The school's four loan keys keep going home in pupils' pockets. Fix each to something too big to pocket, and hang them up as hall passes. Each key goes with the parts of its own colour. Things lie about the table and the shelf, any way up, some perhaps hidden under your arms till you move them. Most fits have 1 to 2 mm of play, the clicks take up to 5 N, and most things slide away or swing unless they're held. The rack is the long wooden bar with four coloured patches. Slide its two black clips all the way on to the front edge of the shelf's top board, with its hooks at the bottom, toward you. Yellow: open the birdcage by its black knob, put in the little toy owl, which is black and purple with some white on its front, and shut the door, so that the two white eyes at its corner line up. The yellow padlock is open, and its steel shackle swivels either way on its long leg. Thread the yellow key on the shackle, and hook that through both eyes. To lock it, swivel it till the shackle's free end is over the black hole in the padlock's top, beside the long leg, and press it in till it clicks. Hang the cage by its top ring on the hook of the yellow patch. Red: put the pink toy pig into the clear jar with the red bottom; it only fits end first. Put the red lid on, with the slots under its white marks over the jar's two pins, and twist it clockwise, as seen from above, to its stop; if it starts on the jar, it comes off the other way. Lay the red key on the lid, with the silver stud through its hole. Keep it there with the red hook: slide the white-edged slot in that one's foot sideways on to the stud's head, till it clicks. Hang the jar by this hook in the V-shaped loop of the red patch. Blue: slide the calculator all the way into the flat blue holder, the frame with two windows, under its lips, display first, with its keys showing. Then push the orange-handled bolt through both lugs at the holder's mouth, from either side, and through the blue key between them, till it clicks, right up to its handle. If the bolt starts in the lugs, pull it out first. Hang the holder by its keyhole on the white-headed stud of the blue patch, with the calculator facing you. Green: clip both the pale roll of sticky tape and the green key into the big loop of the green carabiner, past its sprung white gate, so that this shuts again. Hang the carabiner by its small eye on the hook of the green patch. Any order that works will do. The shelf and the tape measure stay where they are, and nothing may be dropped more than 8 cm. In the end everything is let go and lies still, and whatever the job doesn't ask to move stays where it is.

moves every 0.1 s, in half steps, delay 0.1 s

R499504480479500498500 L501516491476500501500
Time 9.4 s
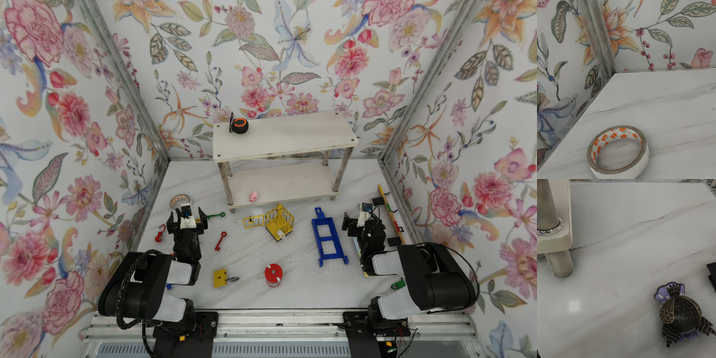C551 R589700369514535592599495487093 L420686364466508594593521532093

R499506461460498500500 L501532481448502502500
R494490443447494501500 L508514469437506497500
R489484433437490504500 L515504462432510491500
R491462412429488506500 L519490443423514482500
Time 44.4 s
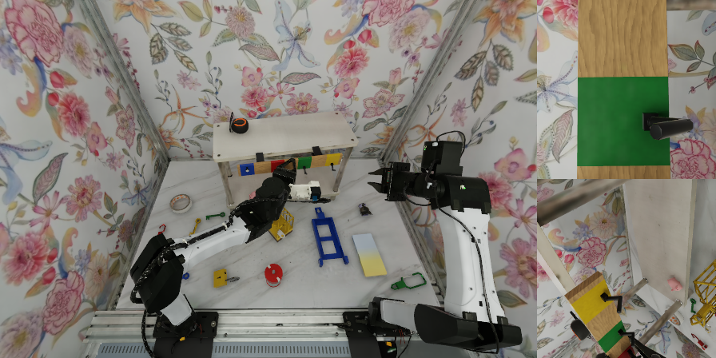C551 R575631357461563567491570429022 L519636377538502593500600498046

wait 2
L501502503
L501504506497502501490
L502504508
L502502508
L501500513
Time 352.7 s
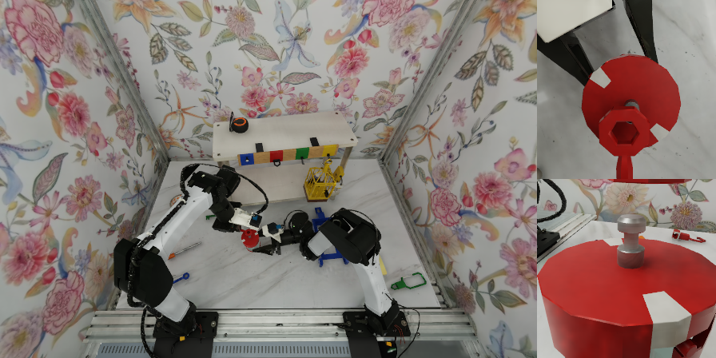C551 R483698337401507485485496599051 L474679341527596496470504405007

L507498490496506495493
L508498488496504495493
L507498490495504497493
L506498492
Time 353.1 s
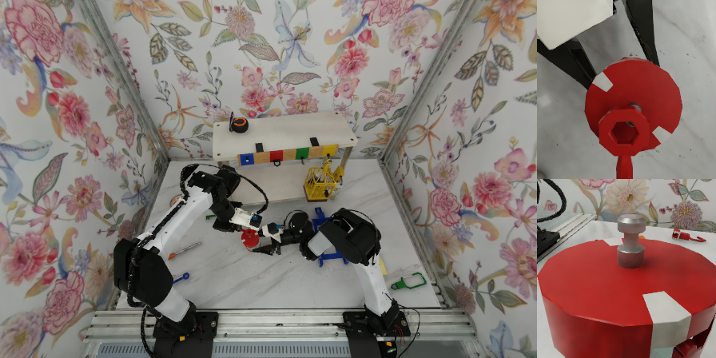C551 R483698337401507485485496599051 L474679341529596495469505405007

L503498495
L501498496
hold
hold
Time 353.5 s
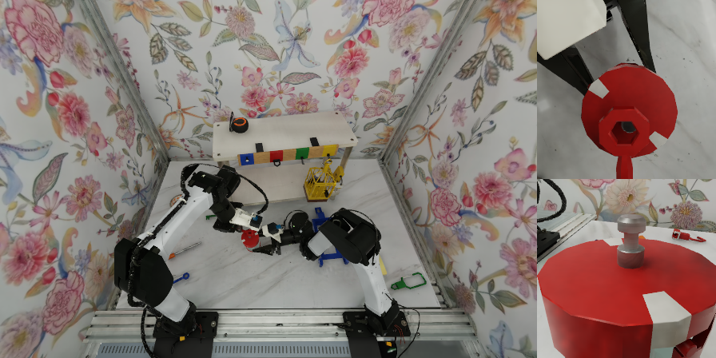C551 R483698337401507485485496599051 L475679340530595494468504405007

hold
hold
L501498503
L501496503
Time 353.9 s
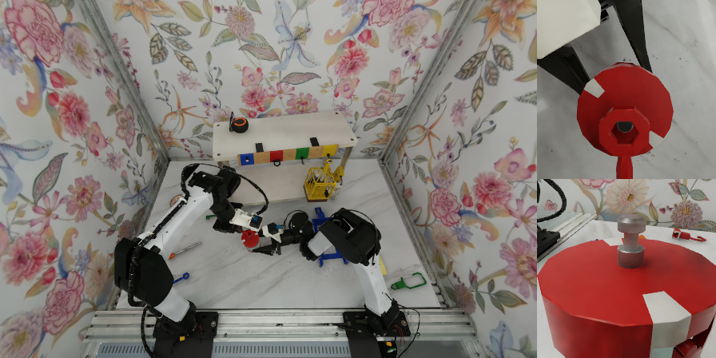C551 R483699337401507485485496599051 L475679340529595493468503405007

L501496503
L499502504
L499506504504498501493
L498512503
L497516501
L496516499
L494512498
L496506499
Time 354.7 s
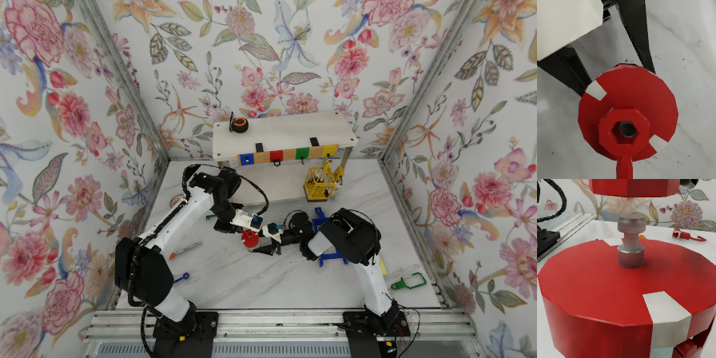C551 R483699337401507485485496599051 L475680340530595493468504405007

L494506498
L495506497
L495506497
L495504497
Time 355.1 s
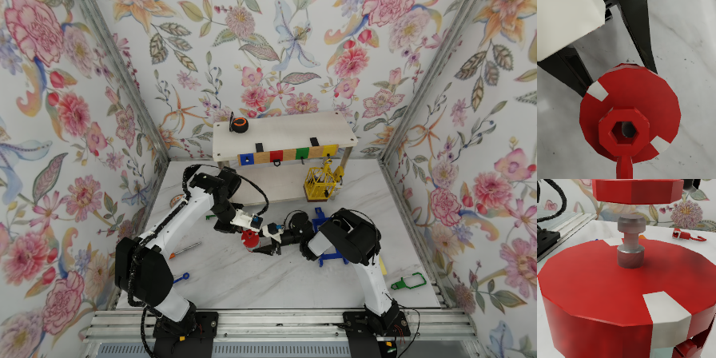C551 R483699337401507485485496599051 L475681340530595493468504405007

L496498499
L497496501
hold
hold
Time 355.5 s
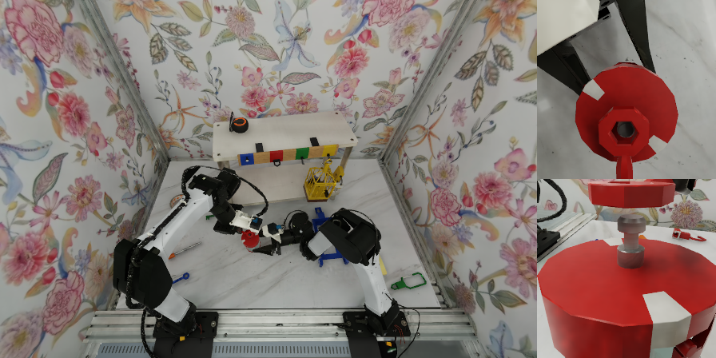C551 R483699337401507485485496599051 L475681340530595495468505405007

hold
hold
L498504499
L499506502499502502493
L499506502
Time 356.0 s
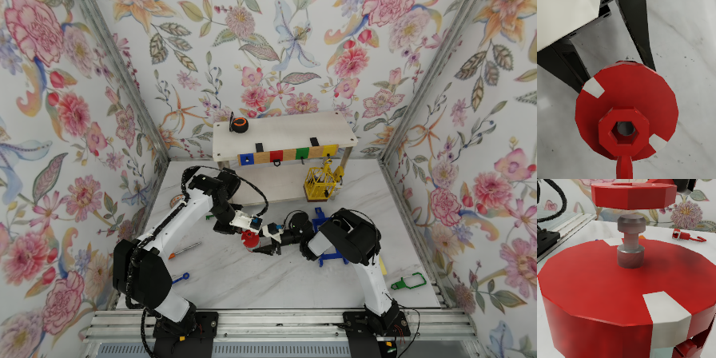C551 R483698337401507485485496599051 L474681340529596495468505405007

L499504502
L499504502
L500504500
L502504501
L501504503
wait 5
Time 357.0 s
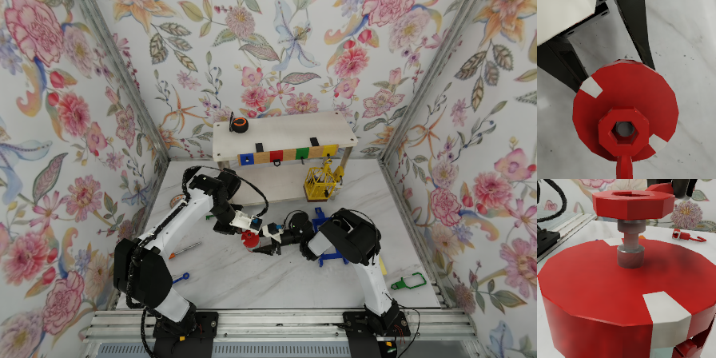C551 R483698337401507485485496599051 L474681340529596494468504405007

L500498500
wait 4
L502500501
L502502504
L501504503
L502506501
L502508501
L501512498
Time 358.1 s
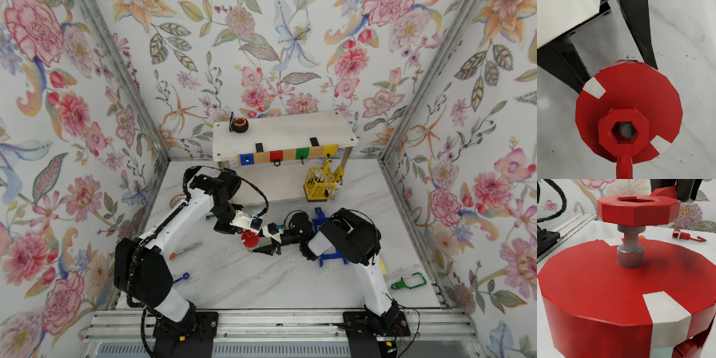C551 R483698337401507485485496599051 L474682340529596495468505406007

L499514497
L499516494
L499514494
R499496502 L497512493
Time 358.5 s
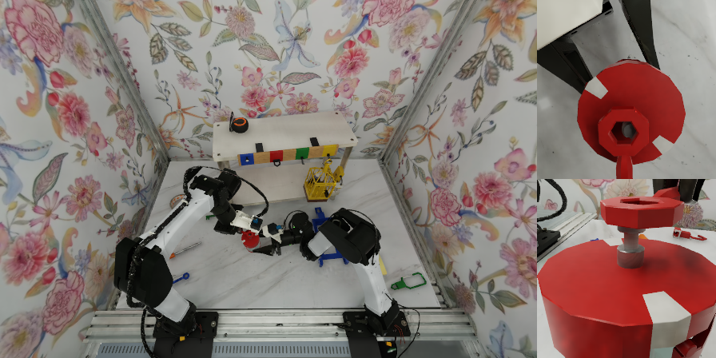C551 R483699337401507485485497599051 L475682340529596495468505406007

R499494502 L497510493
R499494502 L497510493
R499492502 L497508493
R498490503 L499504494
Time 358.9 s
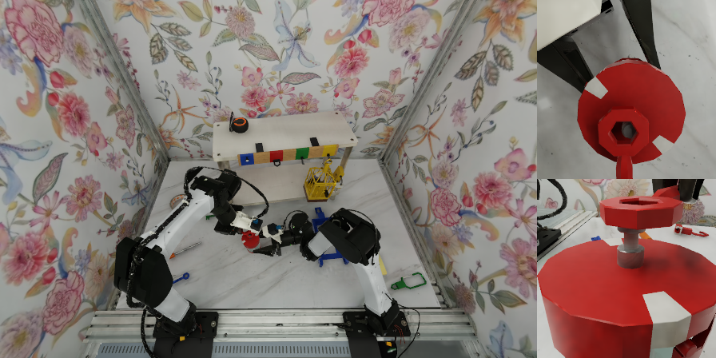C551 R483700337401508485485498599051 L475683340529596495468505406007

R498488503 L500500500
R498486503
R498486503
R498488503
R498488503 L498494496
R498488503 L497490493
R498488503 L498484492497500501493
R498488503 L497478491
R498488503 L497474493
R498492503 L498472496500500500493
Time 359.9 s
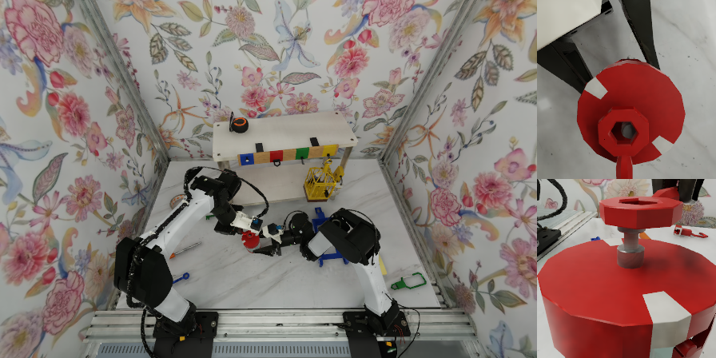C551 R483699337401507485485497599051 L475683340529596495468505406007

L499478497
L499482497
R501506498 L498484499
R502510497494500494490 L501484503
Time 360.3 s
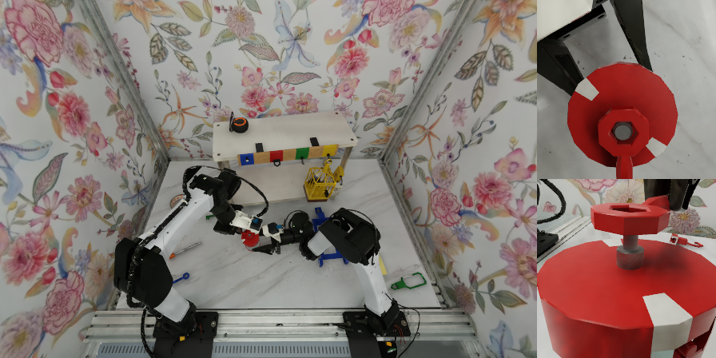C551 R483697338401505486485493599051 L474681340529596494468504405007

R502512497493500493490 L501484503
R502512497493500493490 L501484503
R502514497492500494490 L501486503
R502514497493500496490 L501490503
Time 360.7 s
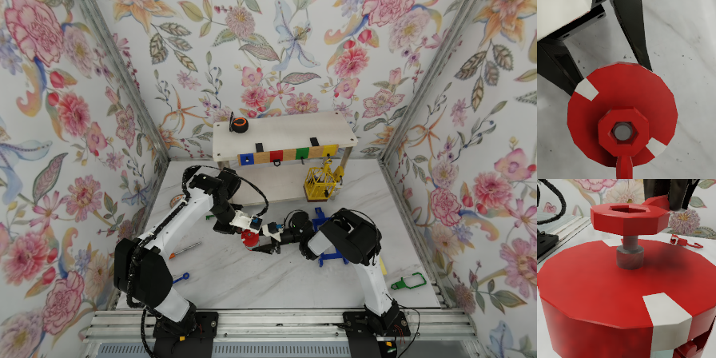C551 R483697338401506485485494599051 L474681340528596494468504405007

R502512497495500497490 L501494503
R502512497 L501496503
R502510497 L502498501
R502508497 L502498501
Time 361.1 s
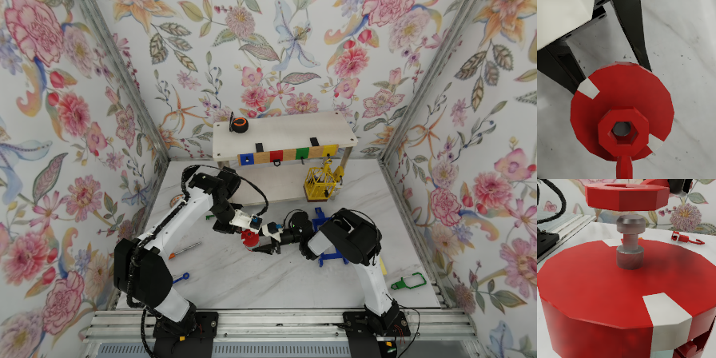C551 R483698338401507485485495599051 L474680339528596494468504405007

R502508497
R502508497
R501506498
R500504500
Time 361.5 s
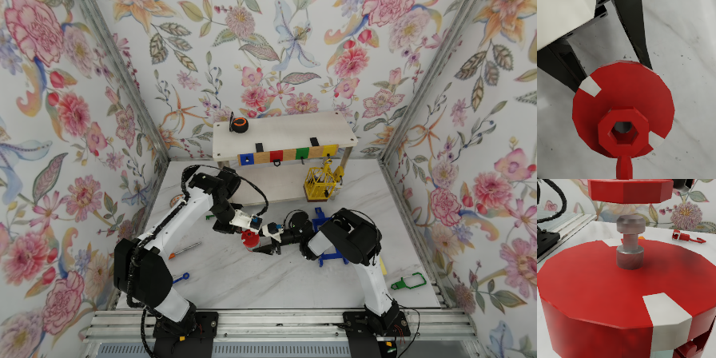C551 R483698337401507485485496599051 L474680339528596494468504405007

hold
hold
hold
hold
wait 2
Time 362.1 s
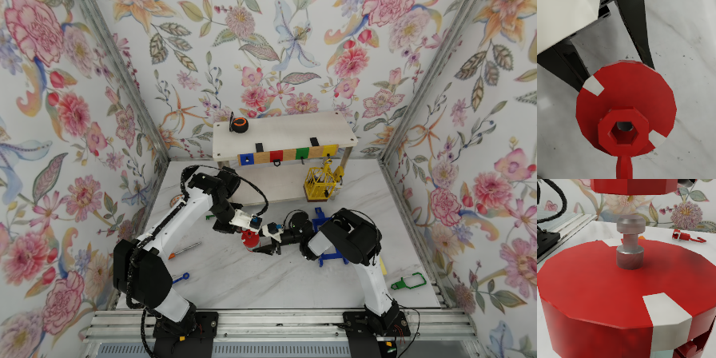C551 R483698337401507485485496599051 L474679340529596495468505406007

hold
L500504500
L500506500498500499493
L500508500
L499510497496500499493
L501512496
L501512496
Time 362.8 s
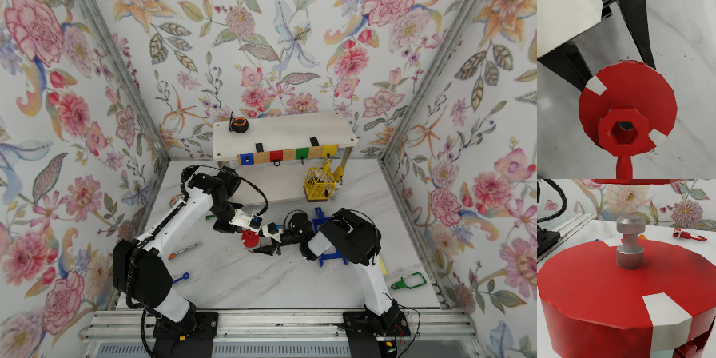C551 R483699337401507485485497599051 L474679340529596495467505406007

L501510496
L501510496
L499512494
L501510496
L501512496
L499510497
L499508497
L500506500
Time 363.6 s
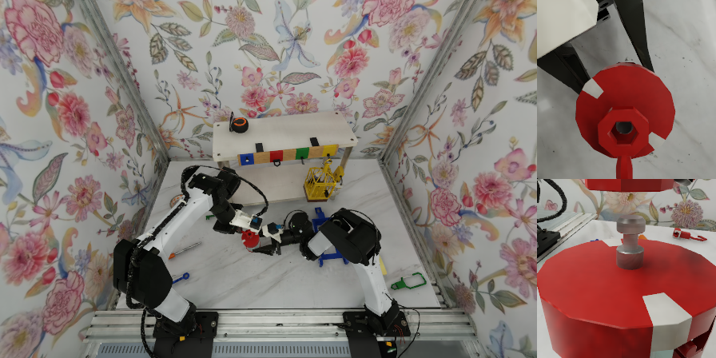C551 R483699337401507485485497599051 L475680339530595494467504406007

L500506500
hold
hold
hold
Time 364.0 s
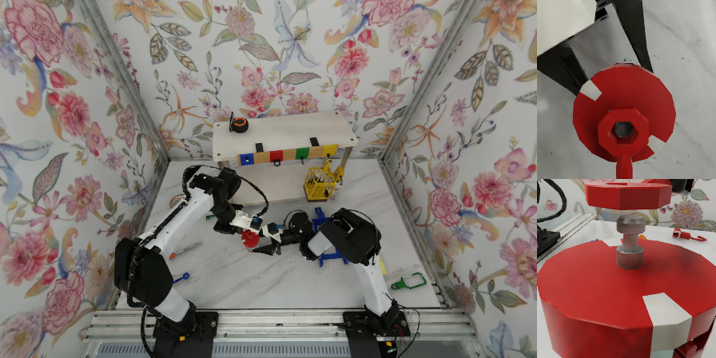C551 R483698337401507485485497599051 L475681339529595493467503406007

hold
L499500502
L496500502
L496500502
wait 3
